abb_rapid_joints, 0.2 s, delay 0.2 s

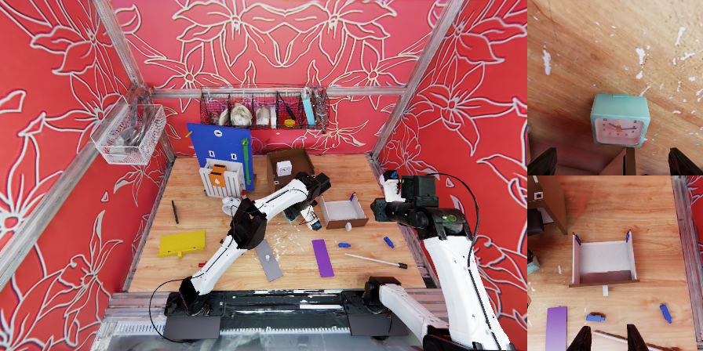R joints -1 50 66 -66 -2 -2, 226 -309 269, 65 0 -76, 0 -100 0, 29. L joints -53 145 138 -78 -14 95, 336 -75 74, 24 8 -97, -54 84 -6, 86. Camera -153 63 862, 66 0 -75, -1 -100 -1
T_ROB_R: MoveAbsJ [-1.3,50.1,66.4,-65.7,-1.7,-1.9], vmax, fine, tool0;
T_ROB_R: g_MoveTo 29.4;
T_ROB_L: MoveAbsJ [-53.3,144.9,138.3,-78.4,-13.7,94.9], vmax, fine, tool0;
T_ROB_L: g_MoveTo 86.2;

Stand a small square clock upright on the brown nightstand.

T_ROB_R: MoveAbsJ [-1.3,50.1,66.3,-65.7,-1.7,-1.9], vmax, fine, tool0;
T_ROB_R: g_MoveTo 29.9;
T_ROB_L: MoveAbsJ [-53.7,147.2,141.6,-82.0,-14.4,96.1], vmax, fine, tool0;
T_ROB_L: g_MoveTo 87.3;
